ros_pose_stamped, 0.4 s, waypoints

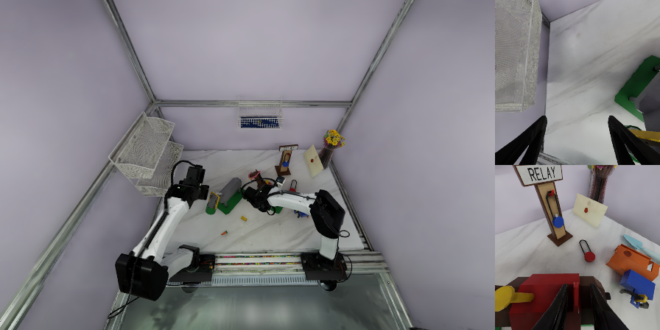R 313 -119 144, 69 -55 -48, -61 -79 3, 28. L 289 313 202, 56 29 -78, 0 -94 -35, 85. Camera -125 63 892, 63 -2 -77, -1 -100 1
right_pose: {position: {x: 0.3130, y: -0.1186, z: 0.1441}, orientation: {x: 0.817, y: -0.270, z: 0.478, w: 0.176}}
right_gripper: {position: 0.0280}
left_pose: {position: {x: 0.2892, y: 0.3133, z: 0.2024}, orientation: {x: -0.942, y: 0.052, z: -0.287, w: 0.168}}
left_gripper: {position: 0.0848}

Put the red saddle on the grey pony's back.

right_pose: {position: {x: 0.3153, y: -0.1150, z: 0.1478}, orientation: {x: 0.816, y: -0.274, z: 0.482, w: 0.161}}
right_gripper: {position: 0.0283}
left_pose: {position: {x: 0.2890, y: 0.3134, z: 0.2024}, orientation: {x: -0.942, y: 0.052, z: -0.288, w: 0.168}}
